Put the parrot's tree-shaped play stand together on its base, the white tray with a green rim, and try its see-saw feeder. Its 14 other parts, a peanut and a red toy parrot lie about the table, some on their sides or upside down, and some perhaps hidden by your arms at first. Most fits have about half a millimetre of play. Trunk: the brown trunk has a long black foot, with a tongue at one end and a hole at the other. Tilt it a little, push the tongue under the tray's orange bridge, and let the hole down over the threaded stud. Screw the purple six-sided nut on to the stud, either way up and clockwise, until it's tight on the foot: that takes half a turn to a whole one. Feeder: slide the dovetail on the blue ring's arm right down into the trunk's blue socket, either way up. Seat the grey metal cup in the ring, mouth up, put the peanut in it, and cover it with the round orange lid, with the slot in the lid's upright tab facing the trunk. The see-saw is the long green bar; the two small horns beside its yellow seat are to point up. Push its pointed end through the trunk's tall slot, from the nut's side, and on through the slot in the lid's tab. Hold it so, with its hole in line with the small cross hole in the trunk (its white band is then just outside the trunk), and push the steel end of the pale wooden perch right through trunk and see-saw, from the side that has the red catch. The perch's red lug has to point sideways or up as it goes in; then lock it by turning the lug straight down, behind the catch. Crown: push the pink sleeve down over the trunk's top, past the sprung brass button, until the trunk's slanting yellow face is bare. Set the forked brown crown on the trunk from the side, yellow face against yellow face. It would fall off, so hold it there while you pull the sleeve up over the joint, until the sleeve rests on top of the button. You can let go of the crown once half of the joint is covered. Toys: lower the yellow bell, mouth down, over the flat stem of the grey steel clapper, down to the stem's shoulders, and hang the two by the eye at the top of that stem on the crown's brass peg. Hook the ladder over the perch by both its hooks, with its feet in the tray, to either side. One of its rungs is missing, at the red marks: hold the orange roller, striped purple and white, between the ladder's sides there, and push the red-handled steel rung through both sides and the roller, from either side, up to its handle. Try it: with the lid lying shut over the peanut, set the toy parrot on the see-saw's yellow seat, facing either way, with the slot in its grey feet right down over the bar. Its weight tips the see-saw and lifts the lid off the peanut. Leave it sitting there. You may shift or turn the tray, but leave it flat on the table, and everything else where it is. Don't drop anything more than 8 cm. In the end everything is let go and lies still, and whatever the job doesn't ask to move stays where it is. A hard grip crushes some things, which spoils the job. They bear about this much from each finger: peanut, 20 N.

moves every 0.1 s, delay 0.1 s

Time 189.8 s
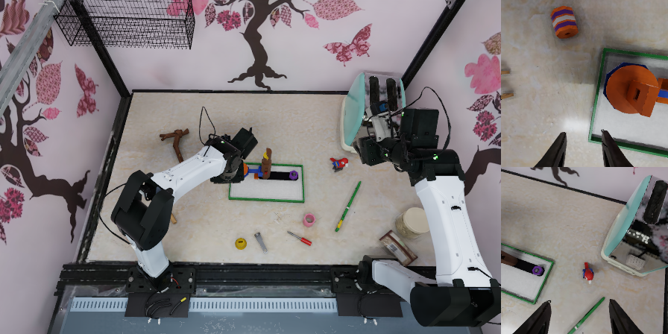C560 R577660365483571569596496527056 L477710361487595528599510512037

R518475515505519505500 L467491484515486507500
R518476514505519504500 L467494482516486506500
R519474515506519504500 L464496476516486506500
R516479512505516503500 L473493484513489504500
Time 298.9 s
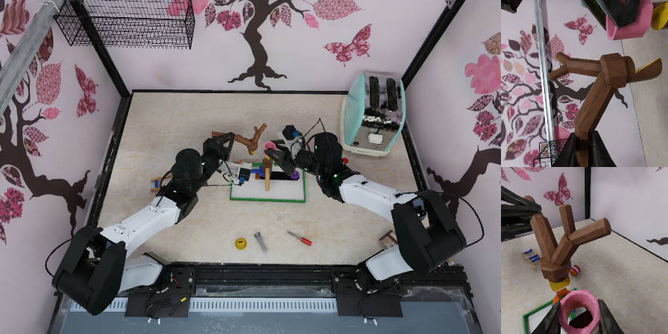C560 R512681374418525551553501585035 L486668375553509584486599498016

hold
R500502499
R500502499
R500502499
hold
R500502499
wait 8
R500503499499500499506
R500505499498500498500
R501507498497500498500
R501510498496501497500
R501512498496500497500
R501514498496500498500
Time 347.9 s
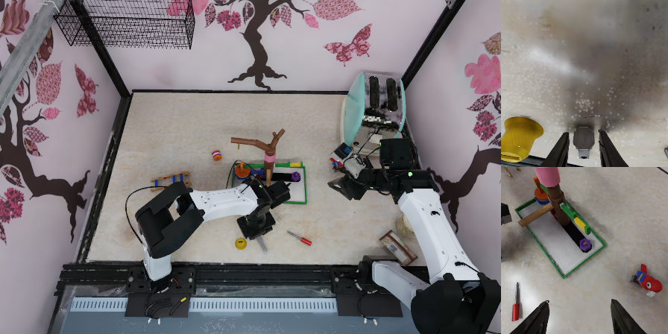C560 R561686350448574543564501577060 L505727318507599485589501545024

L500500500499500500483
L500500500499500500483
L500500500500500500483
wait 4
L499496500
L499491501
L498485502498499498490
L497480503496498497490
L496474506493496494490
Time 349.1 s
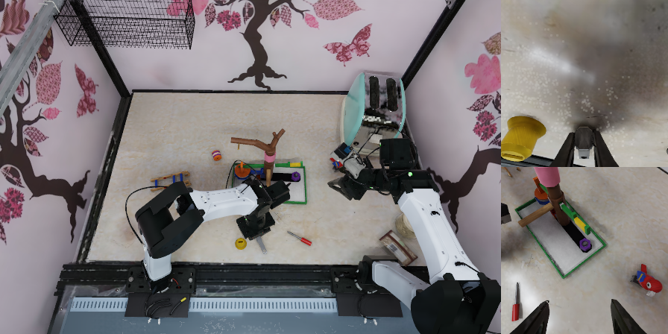C560 R561686350448574543564501577060 L504726318505599484589502546019

L495468508491494490490
L494464507487493485490
L494462506485492481490
R488498501505497501495 L495462506484491478490
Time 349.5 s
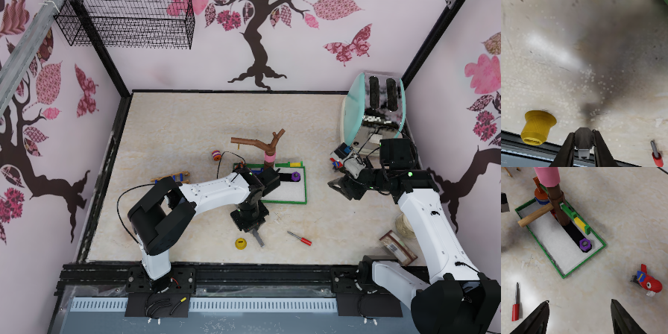C560 R561686350448574543564501577060 L500721322513596476584502554019

R476497501510494502495 L496462505483491477490
R463491504516491503492 L495464505485492476490
R459482508521491505492 L494465504486492476490
R468479513521494505492 L497469502490495479490
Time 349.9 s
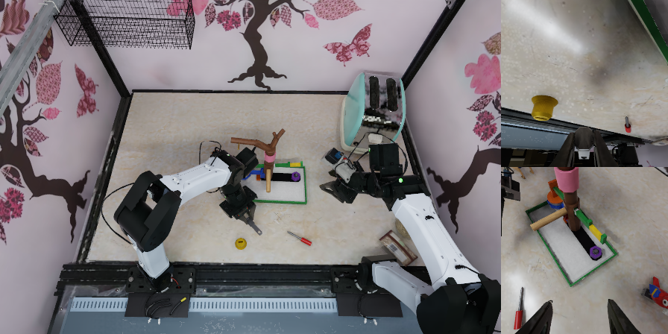C560 R552687349443571542557498582051 L497714327534587465576497565019

R469477514520496506492 L496471501492495480490
R467474514520496507492 L490470509493491480490
R464473511520496507492 L484471514493487480490
R462471509521496509493 L483471518495486480490
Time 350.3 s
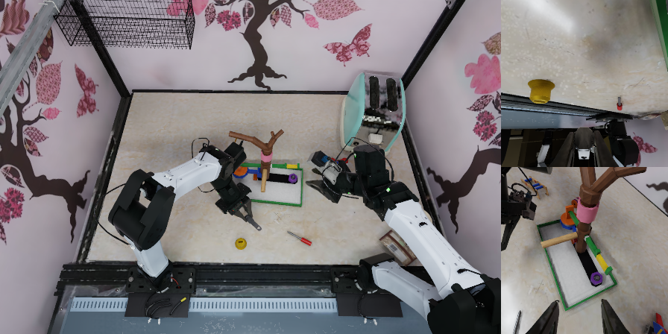C560 R541684350435560546549488586040 L495709329549577460570492570019

R461470507521496510500 L491471510496490479490
R464471506520496510500 L496471504497493479490
R463471504520495512500 L495470506498491478490
R461473502520494514500 L492469509499489477490
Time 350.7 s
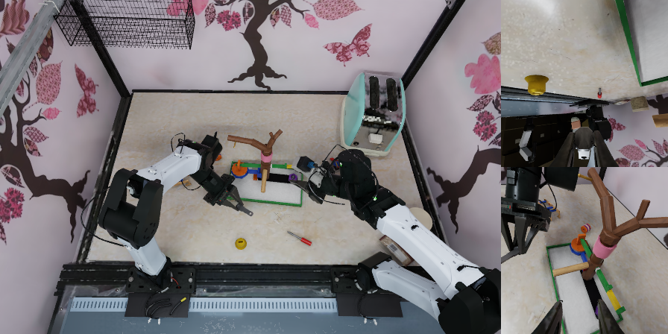C560 R528680349426548547542478588035 L490705334565567464558486580019

R466477501518494512500 L494471508500491479490
R464477499517493514500 L492473511502490480490
R462474498518492516500 L490475512504490480490
R467476498516493514500 L491478510504491483490
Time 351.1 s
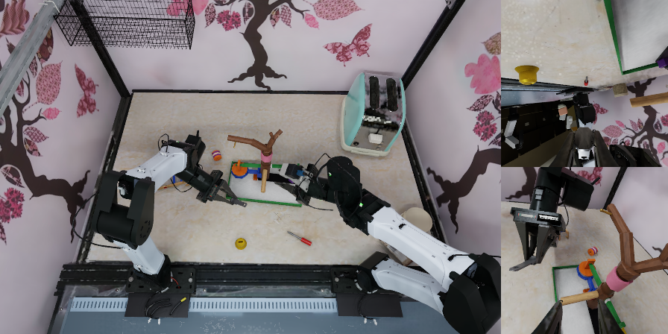C560 R516678347417535544535471589035 L486702338578556471545482587019

R469486496512491512500 L491479511506491484490
R469493494509490511500 L491479512507491484490
R470500492506489509500 L491479511508491485490
R469504490504489508500 L491476513508490483490
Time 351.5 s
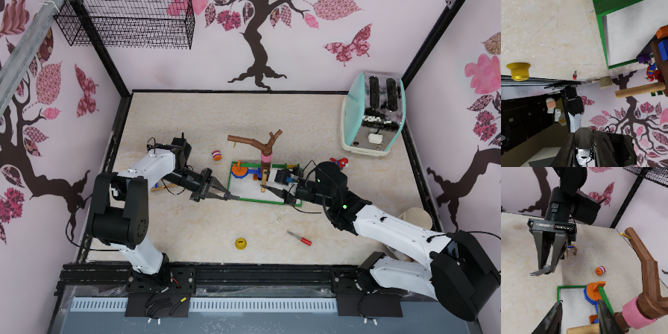C560 R506680345411526536527468591035 L481700341586548481533478592019

R470499492504491508500 L493474512509490482490
R471497493504492507500 L494473512509490482490
R479493496504495506500 L496475510508493485490
R480486500505497507500 L500477508507496488490
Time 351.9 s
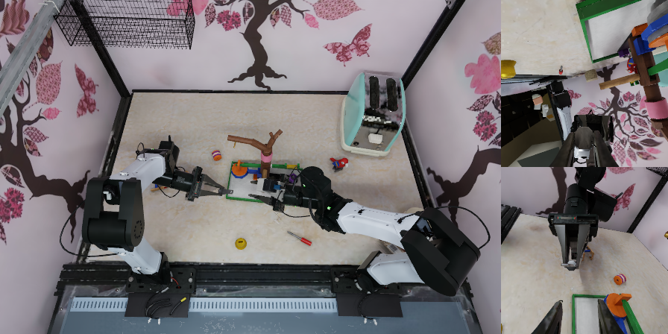C560 R498687341407526526518471594035 L477698344592539491521472594019

R480481502506498508500 L502480505506498491490
R479481503506498508500 L502483503505499493490
R481481504506499508500 L502484503505499493490
R483480505506499508500 L502484502505499494490
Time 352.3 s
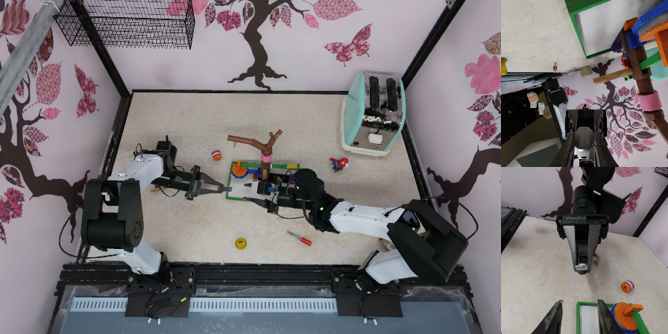C560 R494688340405524523515471594035 L477697345593536493518470594019

R484480505506499508500 L502484502504499494490
R484481505506499507500 L501487502504499495490
R484481504505499507500 L501491501502499496490
R486482503505500506500 L500496501
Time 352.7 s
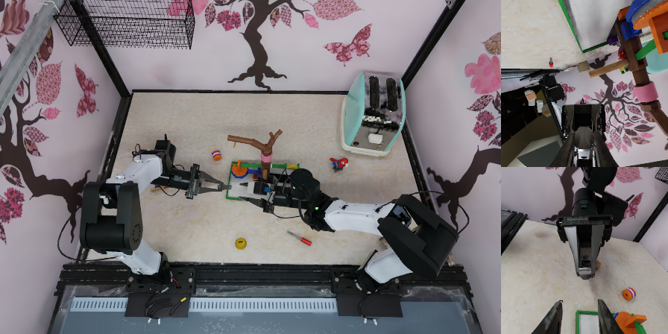C560 R490688340404521521514469594035 L477693346595532495516466593019

R489482504505500506500
R492483504504501505500
R493484505504501505500
R494484505504501505500
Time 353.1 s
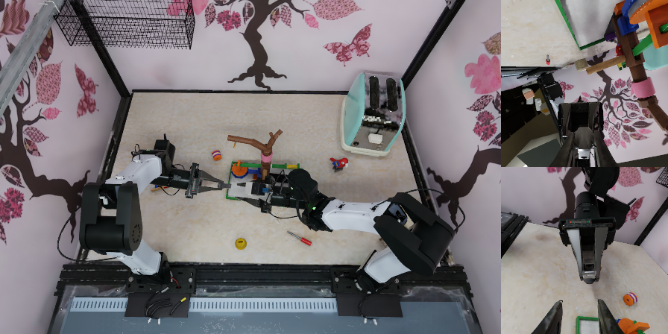C560 R489687340404519520514469594035 L477692346595530496515466593019

R494484505504501505500
R495487504503501504500
R497492503502501502500
R498497502
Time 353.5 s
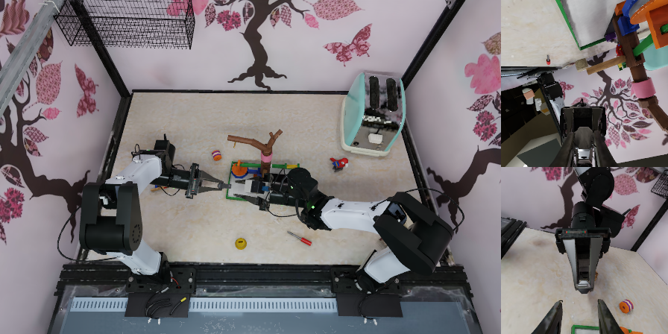C560 R487684341403515520515466593035 L477693346595530496515466593019

hold
hold
R501502501
R501502501
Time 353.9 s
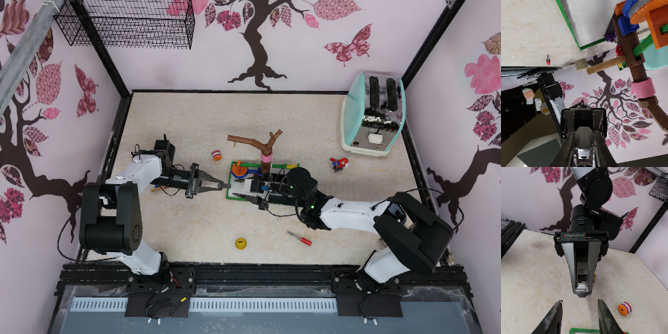C560 R487683341403514521515466593035 L477693346595530496515466593019

R501502500
R501502500
hold
R501502500
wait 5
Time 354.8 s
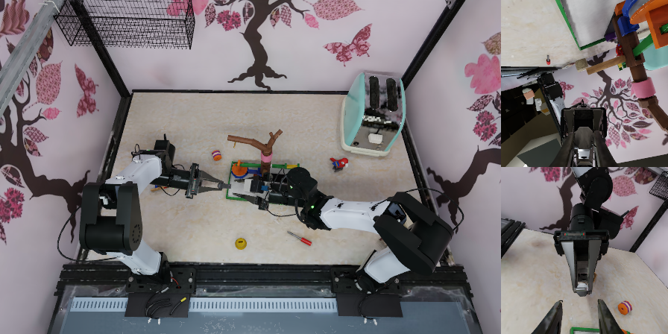C560 R487683341403515521515466593035 L477693346595530496515466593019

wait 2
R496501501
R492501502
R487502503501501499500
R484500503
R485500503
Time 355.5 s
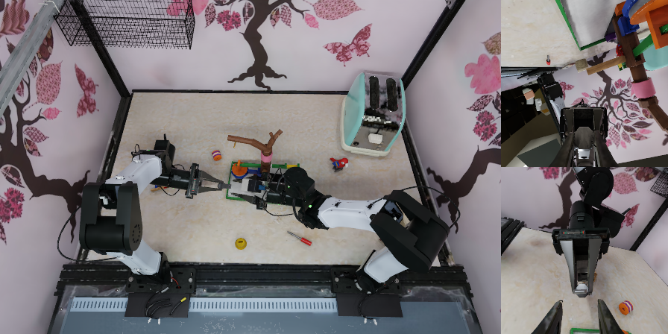C560 R485684342404516521515466593035 L477693346595530496515466593019

R487500503
R489502503
R489501502
R489500501
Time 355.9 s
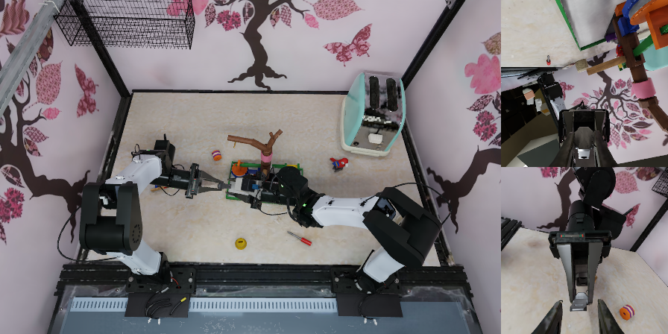C560 R482685343404516522516466593035 L477693346595530496515466593019

R489499501
R492498500
R494498500
R496498500
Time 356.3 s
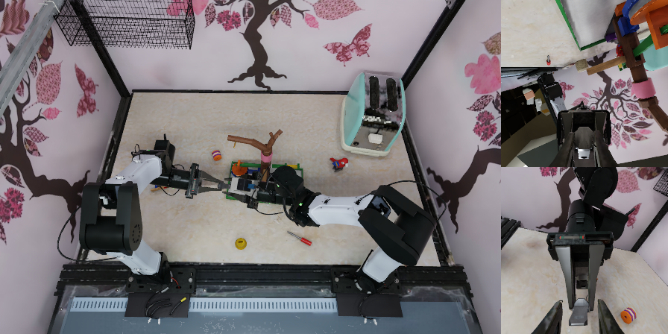C560 R480685343404516522516466593035 L477693346595530496515466593019

R496498500
R497499500
R497499499
R497499499
R498498499
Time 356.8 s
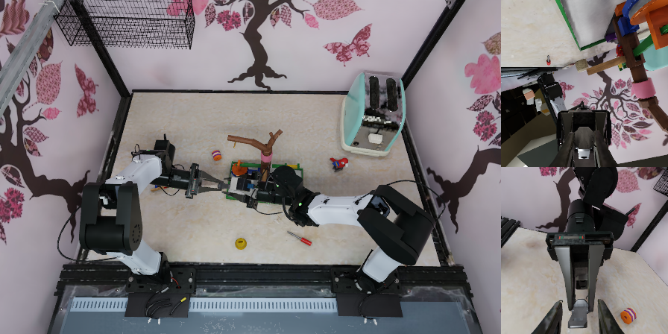C560 R479685343404516522516466593035 L477693346595530496515466593019

R499498500
hold
hold
R500499501500500501465
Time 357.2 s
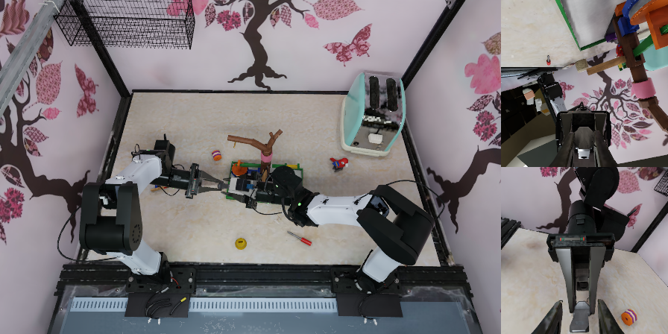C560 R479685343404516522515466593035 L477693346595530496515466593019

R500499501500500501465
R500499501500500500478
R500499500500500500488
R500499500500500500488
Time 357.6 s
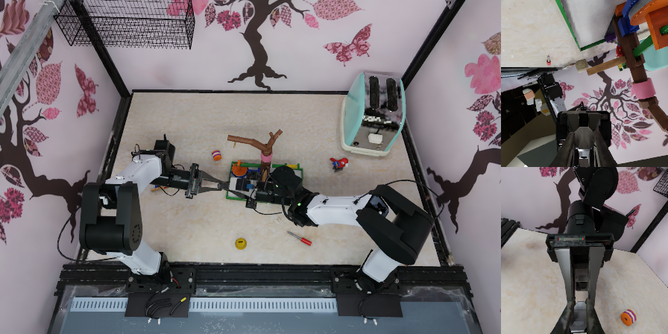C560 R479685343404516522516466593013 L477693346595530496515466593019

R500499500500500500488
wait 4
L501500500500500500514
L501500500500500500514
L500500500500500500512
hold
hold
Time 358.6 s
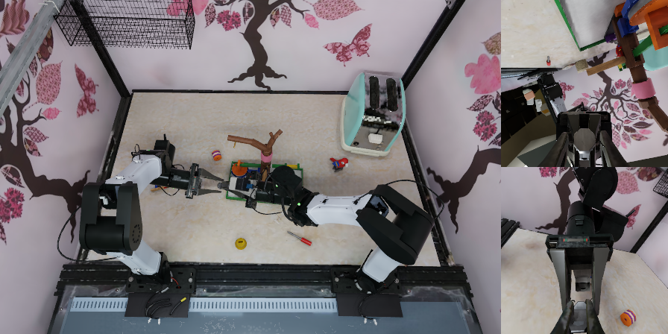C560 R479685343404516522516466593013 L477693346595530496515465593031

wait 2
L494498500
L487496501501500501500
L481494501503500501500
L479493501505502502500
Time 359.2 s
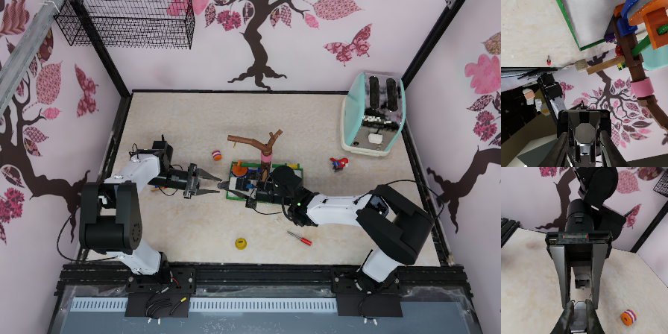C560 R479685343404516522516466593013 L475692346595530497514465593031

L480494498508504503500
L482495496511505504500
R500509497496499495490 L485495494515506505500
R499519494492499490490 L487496494518507506500
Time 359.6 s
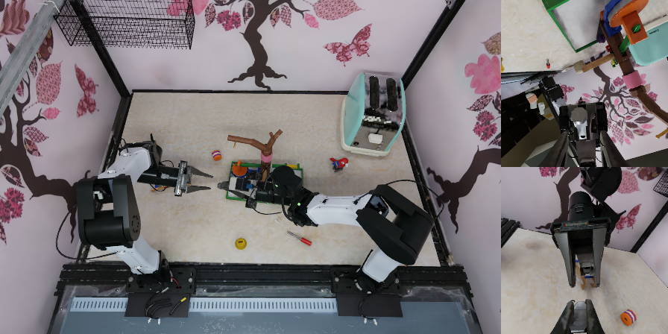C560 R479685343404516522516466593013 L469690347595532499515456589031

R499531490488499484490 L488496495522508508500
R500539486485499480490 L489494497525508509500
R503545482484499477490 L489493497527508509500
R507549481483499475490 L489493498527508509500
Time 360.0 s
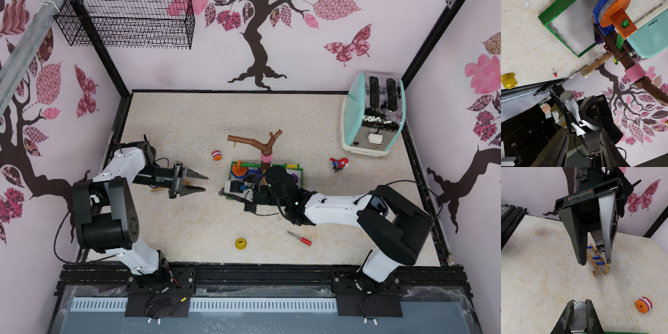C560 R478693341407532519510474596013 L466690346593536501522441578031

R507547481482499474490 L488495499526508510500
R507545481482499473490 L488496499526509510500
R498535486485499477490 L488496499526509511500
R493530490487499481490 L488496500527509511500
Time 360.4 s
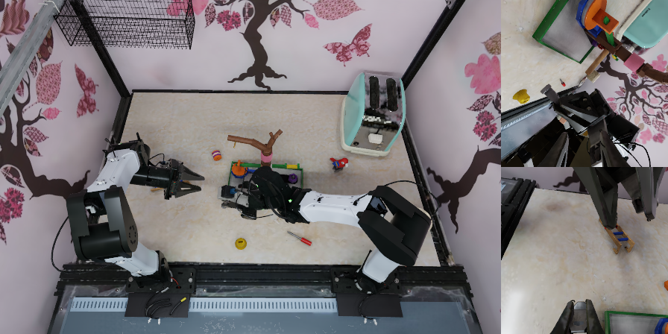C560 R477702336416552511504486599013 L463688346591542504531426559031

R494532491489499483490 L488495500527509512500
R497536491490500484490 L488495501527509512500
R502542489490500485490 L487496501527509513500
R504545489491500486490 L487497502527509513500
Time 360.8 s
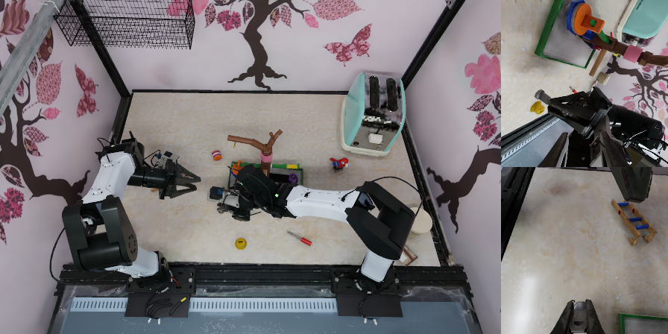C560 R474708334423564505501494600013 L460687345587548509541417538031

R505534492493500490490 L486497502527510514500
R504521495496500494490 L487498503527510514500
R502510497497500497490 L487498503527510514500
R500506498 L486498503527510515500
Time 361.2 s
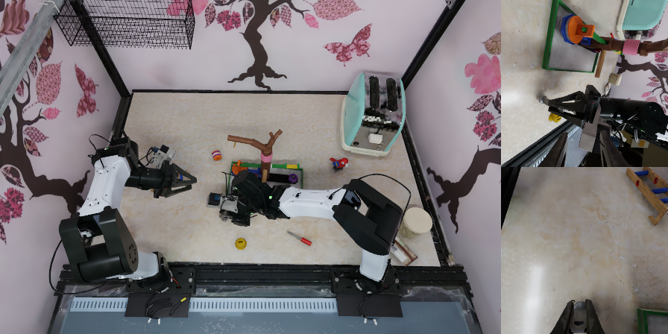C560 R475717332429571501501499600013 L457686345583554514552416515031

R500506498 L486498503527510515500
R501507498 L486499502526510516500
R501507497 L486499502525511516500
R502507497 L486500502525511516500
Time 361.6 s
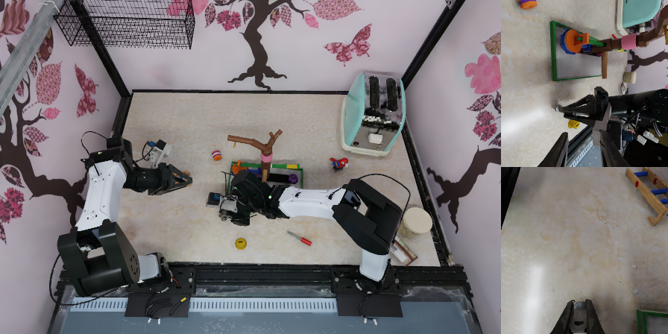C560 R475717333430571501501499600013 L454684345578559521561422490031

R501504498 L486499502525511517500
R500501498 L486499502525510517500
L486499503524510518500
L485499504524510519500
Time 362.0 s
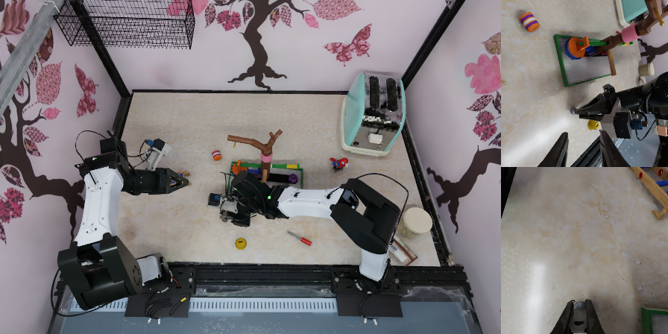C560 R475719332431572500501501600013 L451684344574563526568432471031

L485499504523511519500
L484499504523511520500
L484498504523511520500
L484498504523511520500
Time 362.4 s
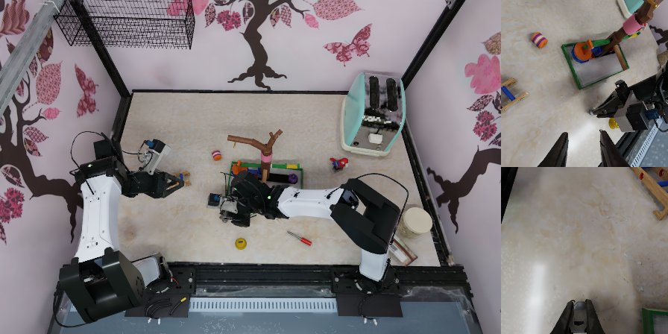C560 R475719332431572500501501600013 L448682344566567534573453451031

L484498505522510520500
L485498505520510520500
L487499506516508517500
L487498506516507517500
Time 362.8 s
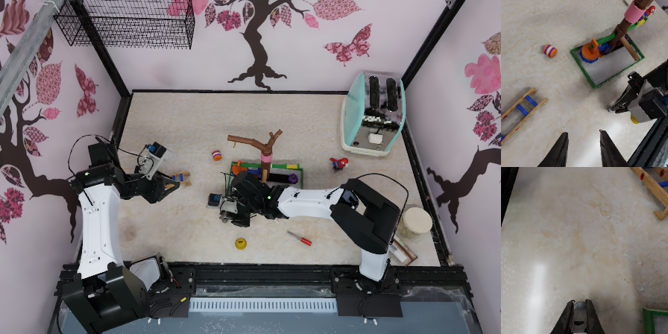C560 R475719332430572500501501600013 L445682344559569541573475437031

L486498506516507517500
L487498505515506516500
L489498506511504512500
L491499506507503508500
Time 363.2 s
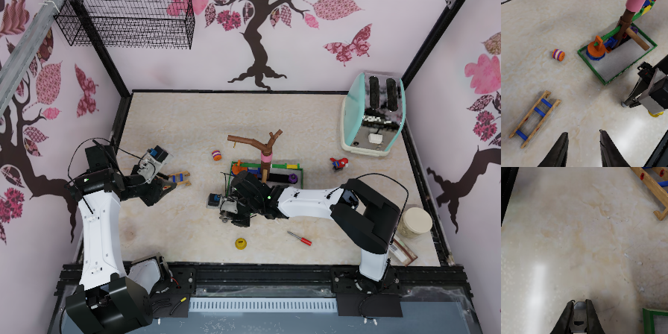C560 R475719332430572500501501600013 L443681344554571546571491430031

L492500506505501506500
L493499506504501505500
L494499506504501504500
L495499506504500504500
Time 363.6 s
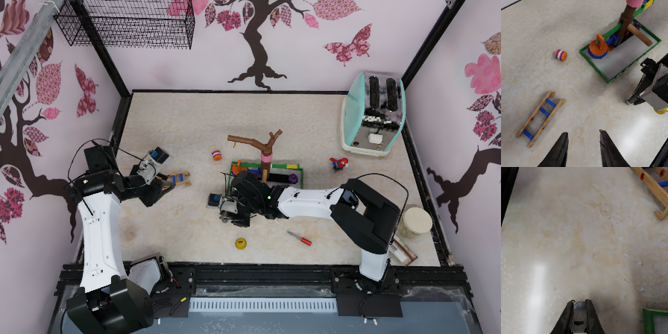C560 R475719332430572500501501600013 L442681344552571547570495429031

L495499506503500503500
L497499504
L498500502
hold
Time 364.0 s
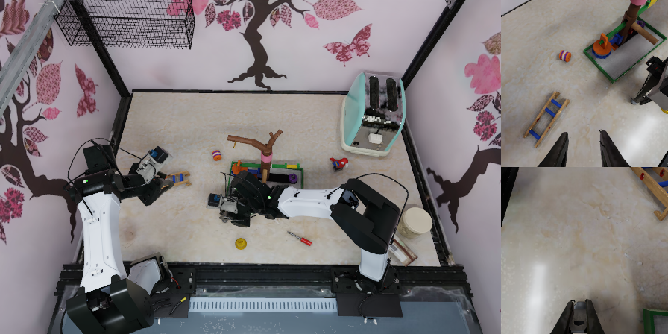C560 R475719332430572500501501600013 L441681345550571549570499429031

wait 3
R500501500
R500502500
R499503500501500501490
R499504501
R499504501
R501505500
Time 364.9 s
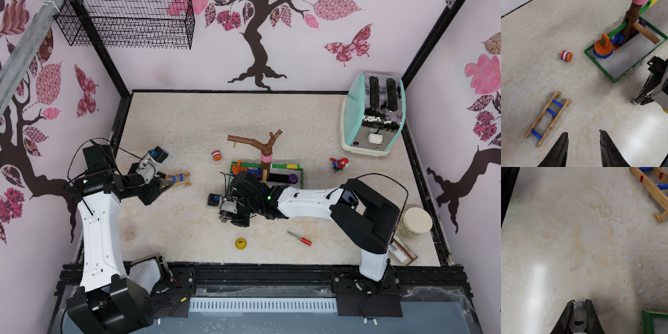C560 R475718332430571500501501600013 L440681345550571549570500429031

R502504500
R502504500
R502504500
R502504500
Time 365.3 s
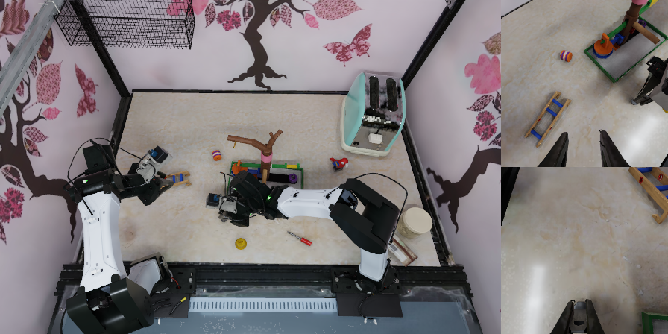C560 R474718332429571500501500600013 L440681345550571549570500429031

R503505499
R503505499
R503504499
R502503500
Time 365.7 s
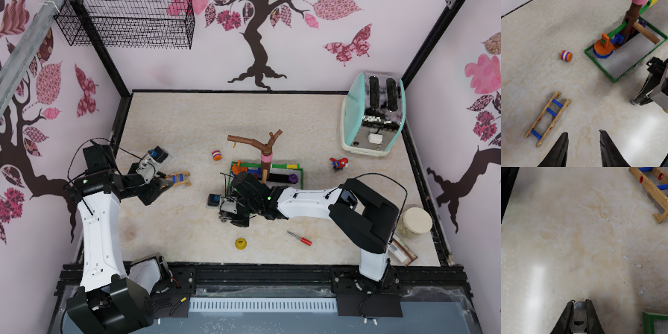C560 R475719332429571500501501600013 L440681345550571549570500429031

hold
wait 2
R501501500500500500527
R501501500500500500527
R501501500500500500522
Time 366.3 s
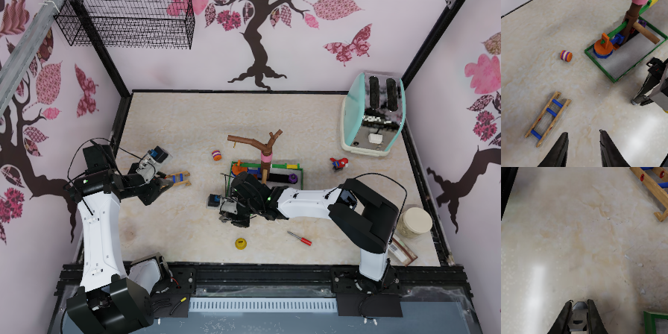C560 R475719332430571500501501600025 L440681345550571549570500429031

hold
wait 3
R506494500500501499500
R511488499499501499500
R516483497497503497500
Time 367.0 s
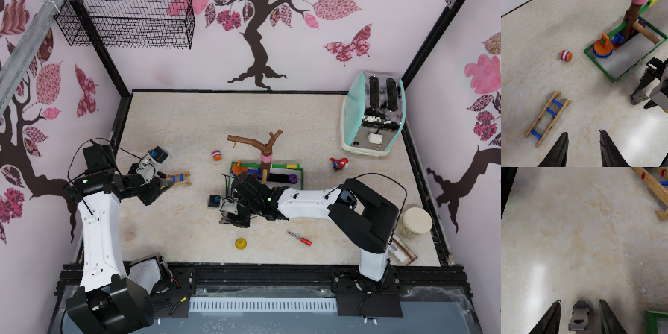C560 R475720332430571500501501600038 L440681345550571549570499429031

R519476494497505496500
R520475492495509493500
R522481489492512489500
R526492485490515483500
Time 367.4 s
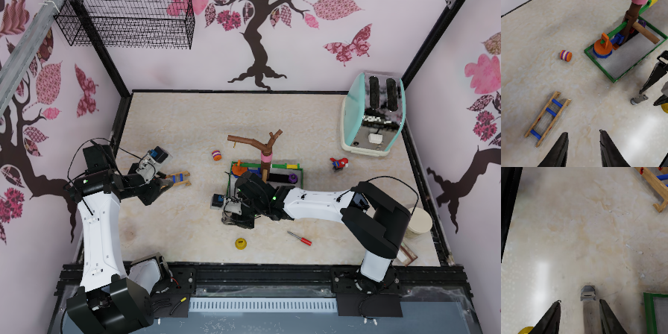C560 R480716330433574500505504600038 L440681345550571549570499429031

R527496481490517480500
R527494480492519479514
R528489482495521479514
R526486485497523479508
